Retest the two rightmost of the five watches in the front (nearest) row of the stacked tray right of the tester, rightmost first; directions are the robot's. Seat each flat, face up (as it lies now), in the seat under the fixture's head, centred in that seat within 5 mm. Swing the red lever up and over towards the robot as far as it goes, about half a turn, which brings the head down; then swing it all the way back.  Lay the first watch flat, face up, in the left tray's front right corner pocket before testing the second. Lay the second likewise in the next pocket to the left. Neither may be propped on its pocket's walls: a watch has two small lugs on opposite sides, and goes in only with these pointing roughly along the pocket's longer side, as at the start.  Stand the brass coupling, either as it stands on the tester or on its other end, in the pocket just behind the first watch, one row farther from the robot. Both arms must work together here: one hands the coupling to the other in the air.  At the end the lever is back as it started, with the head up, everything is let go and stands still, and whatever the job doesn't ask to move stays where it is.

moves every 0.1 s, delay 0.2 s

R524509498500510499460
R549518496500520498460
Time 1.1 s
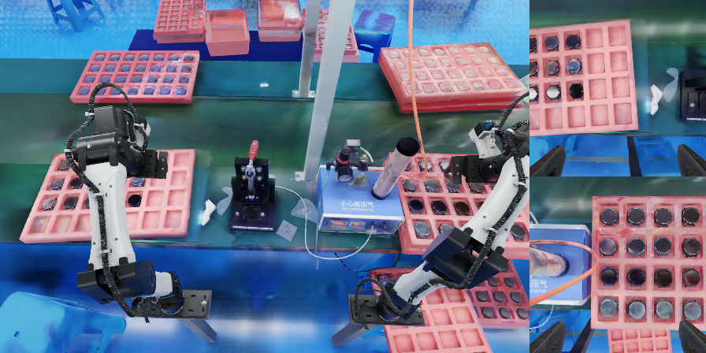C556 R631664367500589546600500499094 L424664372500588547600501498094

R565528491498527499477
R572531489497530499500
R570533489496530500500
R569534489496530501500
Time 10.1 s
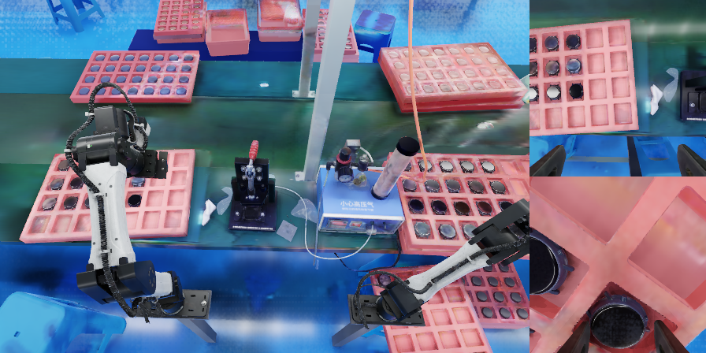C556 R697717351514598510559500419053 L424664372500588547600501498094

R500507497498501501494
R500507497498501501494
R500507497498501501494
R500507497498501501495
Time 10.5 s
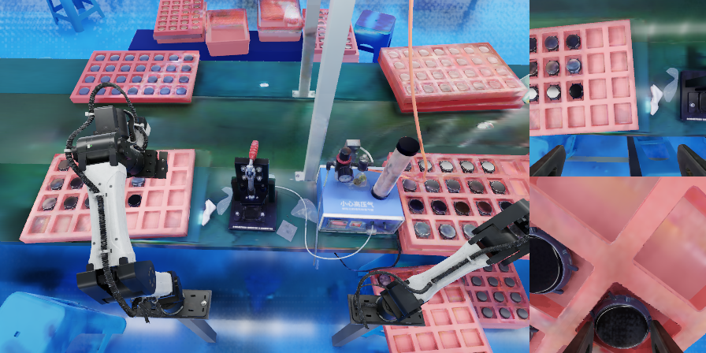C556 R696717352514598511559501419047 L424664372500588547600501498094

R500507497498501501507
R500507497
R500507497
R500507497
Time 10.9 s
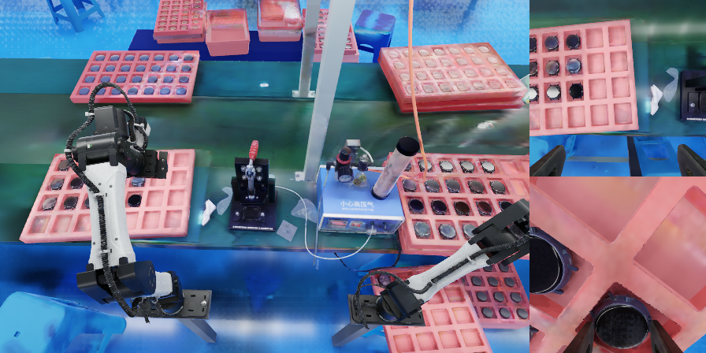C556 R696717352514598511559501419047 L424664372500588547600501498094

R500507497
R500507497
R500507497
R500507497
R500507497
R500507497498501501514
R500507497498501501507
R500507497
R497505499
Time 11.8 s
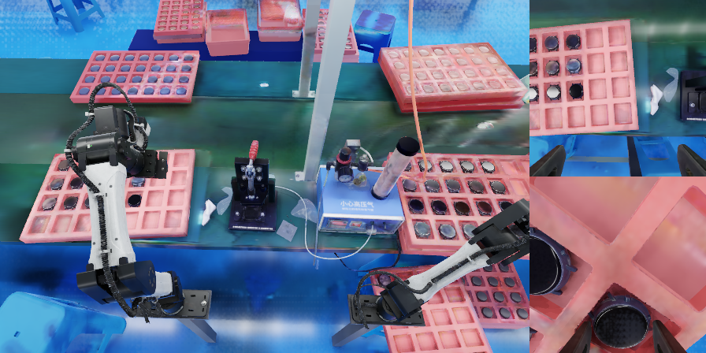C556 R697718351514599510559500419054 L424664372500588547600501498094

R497504499
R497504499
R497504500
R497504500
R497504500
R497504500
R497504500
R497504499
R497504500
R497504499
R497504499
R497504499500500502495
R497504500500500502495
R497502500500500502494
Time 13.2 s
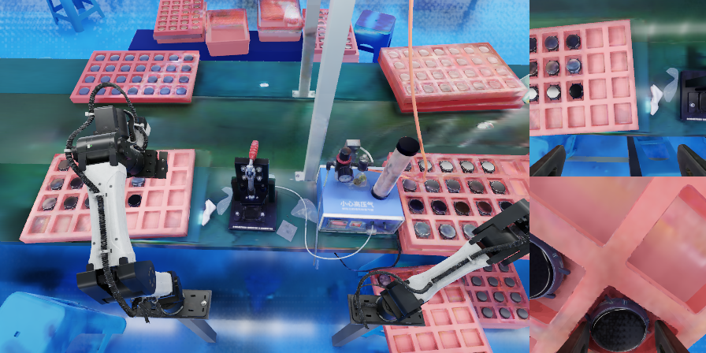C556 R697718351514599509558499419053 L424664372500588547600501498094

R497501499499500501494
R497501499499500501494
R500500500500500500495
R500500500500500500507
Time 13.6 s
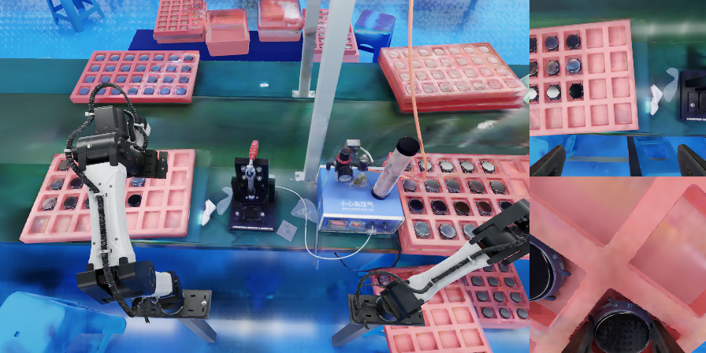C556 R697719351514599510558500419049 L424664372500588547600501498094

hold
hold
R500486500502500497500
R500473500503500494500
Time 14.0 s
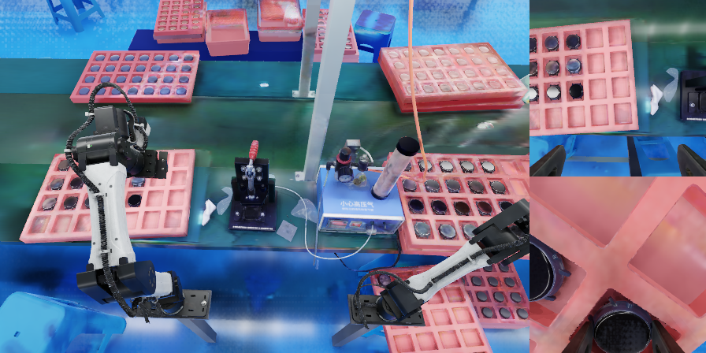C556 R697719351514599510558500419049 L424664372500588547600501498094

R502459501505500490500
R503446502507500486500
R497436504510497483500
R491426507513493481500
R471426505514489482500
R451429503515485484500 L500500501
R438437502516483486500 L501500502500499500500
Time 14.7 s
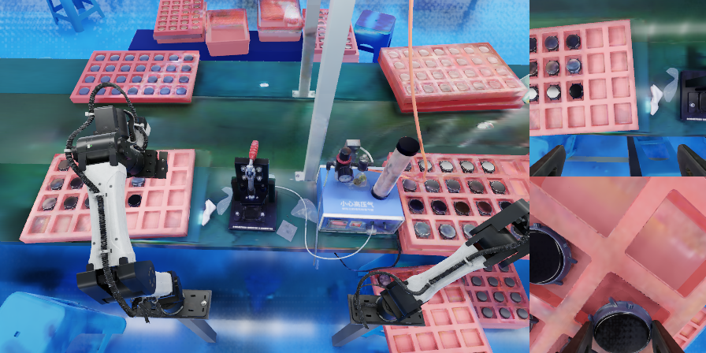C556 R695713350519597512560498420049 L424664372500588547600501498094

R435443507517481485500 L503500502
R434448509518480485500 L515503499498501494500
R433452508518480486500 L526505496496503488500
R434454508519481486500 L536504505493502477460
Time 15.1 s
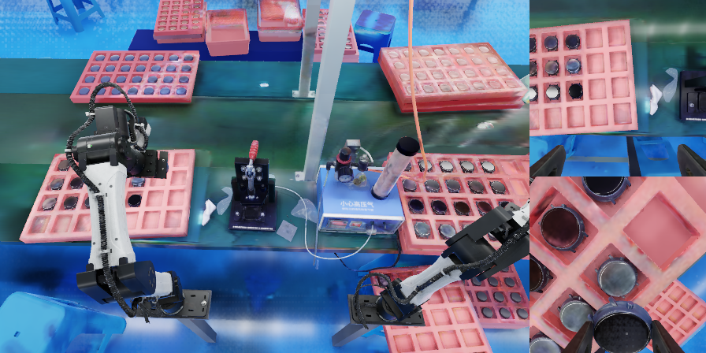C556 R672704345519596520570500429049 L424664372500588547600501498094

R435457509519481486500 L546502514490501466460
R431461510520477487500 L556499524488502458475
R428465512521473489500 L566495527488503454495
R426470511521471491500 L572493526488505451500
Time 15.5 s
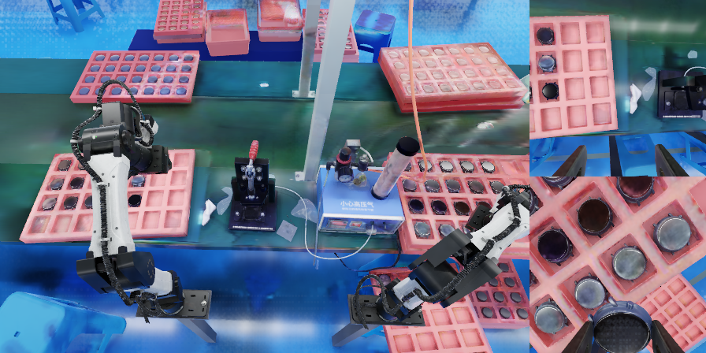C556 R649698344520593532582502442049 L432666376517589542598483498057

R425475510520471493500 L574490526488505450500
R425480509520472494500 L573488528488505450500
R426482509520473494500 L572485531489505449500
R428484507519474494500 L569482535490506450500
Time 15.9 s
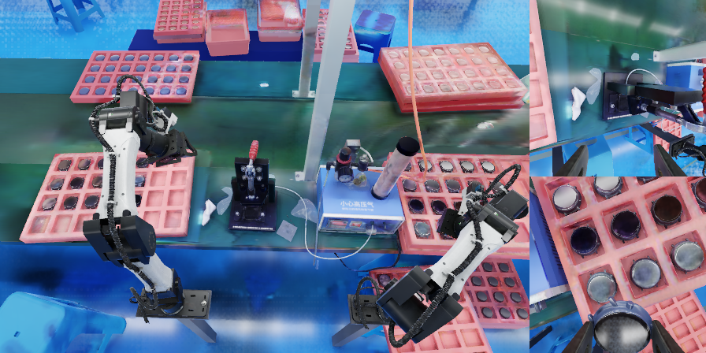C556 R627695345514587548594503466049 L450668386553580528583444501055

R430485506518476494500 L567482537491506450500
R429487506514473495500 L559490530489506457500
R429488506510471495500 L552497522488506463500
R429486507507468496500 L539500512489506472500
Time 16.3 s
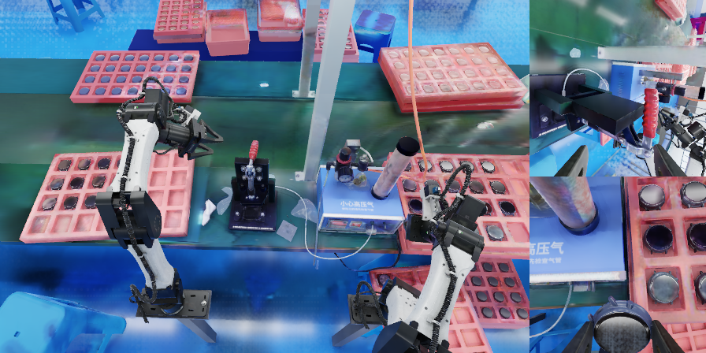C556 R602696347500581558600501498049 L470668396583553518553415508055

R429487508505466497500 L529502505491505479500
R429487508503465498500 L518498501494504486500
R427484511504464499500 L511496499497503490500
R424477515507463501500 L507493499498503492500
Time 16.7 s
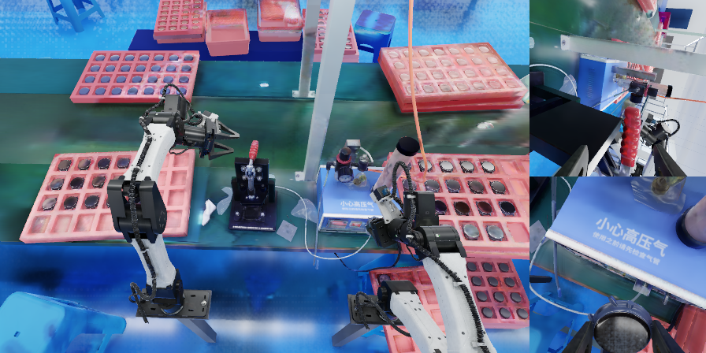C556 R577699346478585548590499543049 L481671400593535511533407517055

R421473518509462504500 L506496498498503493500
R423477525513465503500 L506496496498503494500
R424482531517467502500 L505497496498503494500
R424490530519467502500 L505498496498503496500
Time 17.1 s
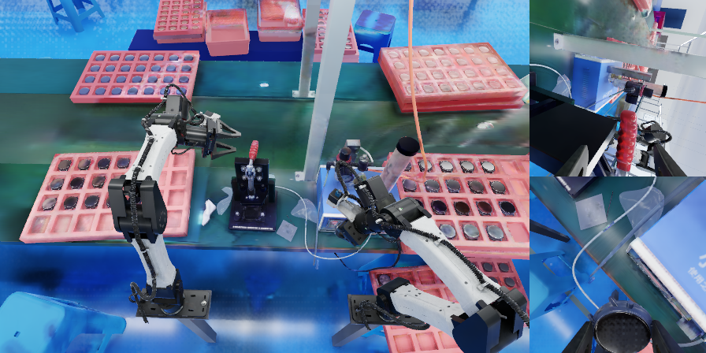C556 R555704346469592524564502576049 L482671401594532511530406518055

R424495531520467501500 L503499497499502497500
R427501529519467500500 L502500499
R429503529518467500500
R441507525512476501500 L500502500
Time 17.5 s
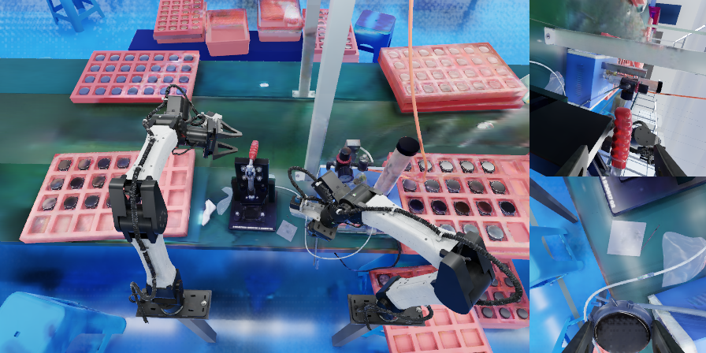C556 R535713350471595513533497594049 L483670400596528508526405518055

R452510520507484501500 L500502501
R467511515504492501500 L500502501
R476510512502495502500
R481505511502497503500
